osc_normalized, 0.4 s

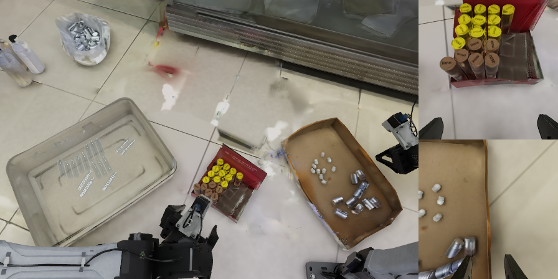R 315 -441 101, 37 24 -90, 45 -89 -5, 33. L 120 79 99, 63 -36 -68, -50 -86 -1, 92. Camera -2 52 800, 45 1 -90, 4 -100 1

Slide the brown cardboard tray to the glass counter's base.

[0.003, -0.004, -0.013, 0.003, 0.004, 0.004, 0.29, -0.005, -0.011, -0.010, 0.004, -0.001, 0.000, -1.00]
